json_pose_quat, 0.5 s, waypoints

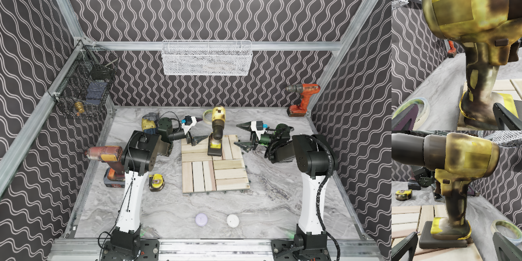R 447 -117 133, 21 98 3, 97 -22 11, 89. L 493 41 121, 27 -96 0, -95 -26 -19, 90. Camera -134 75 876, 63 0 -78, 0 -100 0
{"right": {"position": [0.447, -0.117, 0.133], "rotation": [0.417, -0.517, -0.468, -0.583], "gripper": 0.089}, "left": {"position": [0.493, 0.041, 0.121], "rotation": [0.373, 0.518, -0.478, 0.603], "gripper": 0.090}}

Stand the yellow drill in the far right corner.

{"right": {"rotation": [0.416, -0.517, -0.468, -0.584], "gripper": 0.090}, "left": {"position": [0.447, 0.082, 0.165], "rotation": [0.405, 0.601, -0.430, 0.538]}}
